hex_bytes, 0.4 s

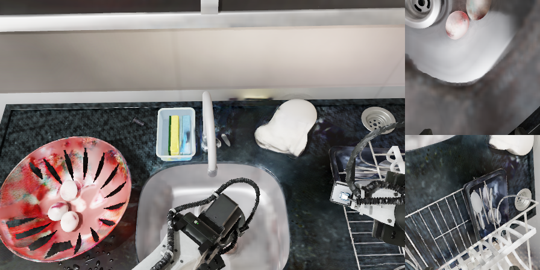R 298 600 204, 2 88 47, 24 -46 85, 56. L -16 861 176, -1 99 11, 50 10 -86, 62. Camera 912, -1 87 49, 100 1 0

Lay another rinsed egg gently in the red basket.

80080080080080080067792B85B9FC7B780B920550
